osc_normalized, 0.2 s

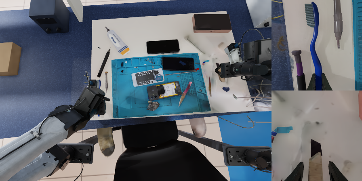R 406 -332 9, 35 5 -94, 14 -99 0, 45. L 232 283 9, 35 -1 -94, 0 -100 1, 11. Camera 160 100 608, 22 1 -98, 1 -100 -1

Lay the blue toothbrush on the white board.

[0.002, 0.002, -0.001, -0.008, -0.005, -0.007, 1.00, 0.002, 0.001, 0.007, -0.001, -0.004, 0.000, 0.53]
